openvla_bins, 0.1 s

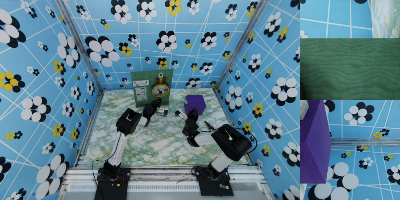R 316 78 866, 46 -68 56, -1 -64 -77, 28. L 86 11 1033, 57 -60 56, 0 68 73, 29. Camera 893, -2 -64 -77

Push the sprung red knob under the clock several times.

128 128 128 128 128 128 80 128 128 128 128 128 128 75
